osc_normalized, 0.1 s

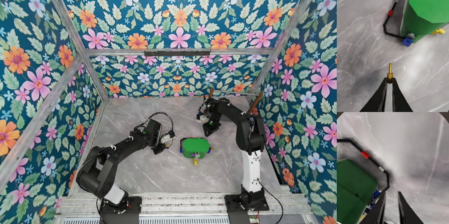R 370 -179 57, -20 14 -97, 60 -76 -24, 25. L 282 98 78, 21 -44 -87, -92 -40 -2, 11. Camera -114 71 888, 63 0 -78, -2 -100 -1

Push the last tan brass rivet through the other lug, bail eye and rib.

[0.000, -0.001, -0.003, 0.000, 0.000, 0.000, 0.46, 0.008, -0.001, 0.011, 0.000, 0.002, -0.044, 1.00]
